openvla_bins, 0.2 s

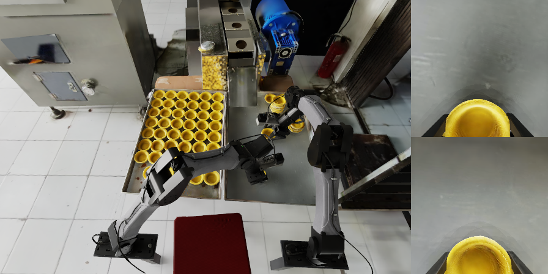R 282 -15 968, -48 53 70, -5 -81 58, 60. L 218 149 859, 49 43 76, 18 80 -57, 60. Camera 814, -1 -57 -82

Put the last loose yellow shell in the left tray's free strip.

122 106 96 150 128 130 160 121 97 86 142 146 116 162
